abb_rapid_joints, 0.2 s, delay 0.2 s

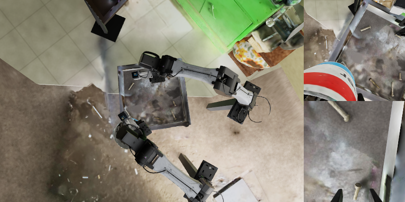R joints 11 128 107 -57 -8 -28, 473 -114 59, 18 18 -97, 64 -77 -2, 34. L joints -9 104 103 -62 15 13, 426 120 219, 40 -32 -86, -46 -88 11, 9. Camera 377 57 1426, 3 -5 -100, -87 -49 0
T_ROB_R: MoveAbsJ [10.7,127.8,107.4,-57.0,-8.3,-28.2], vmax, fine, tool0;
T_ROB_R: g_MoveTo 34.2;
T_ROB_L: MoveAbsJ [-8.9,104.0,103.2,-62.2,14.6,13.4], vmax, fine, tool0;
T_ROB_L: g_MoveTo 8.5;

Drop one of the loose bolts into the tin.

T_ROB_R: MoveAbsJ [10.5,132.0,114.1,-56.0,-18.0,-46.3], vmax, fine, tool0;
T_ROB_R: g_MoveTo 34.7;
T_ROB_L: g_MoveTo 0.0;
